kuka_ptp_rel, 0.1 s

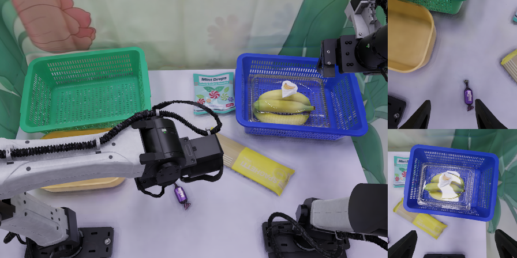R joints -13 77 98 -84 -6 -12, 272 -324 312, 46 0 -89, 1 -100 0, 94. L joints -74 87 69 -77 -27 -95, 138 69 150, 42 19 -89, 34 -94 -4, 56. Camera -128 -9 768, 50 -2 -87, -3 -100 0

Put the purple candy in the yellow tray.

L: PTP_REL {A1 -1.68, A2 3.01, A3 1.37, A4 0.16, A5 0.26, A6 -2.99}
L: GRIP(56.5)
